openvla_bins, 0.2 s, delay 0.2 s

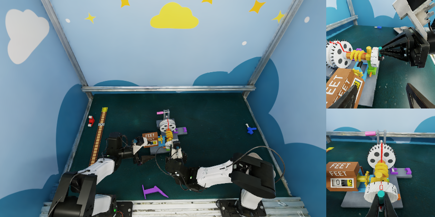R 49 199 852, -16 -58 80, 99 -11 13, 9. L -65 206 827, 92 -2 40, 28 76 -59, 76. Camera 906, 2 -63 -78

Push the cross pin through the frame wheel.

128 129 128 128 128 128 83 128 128 128 128 128 128 215
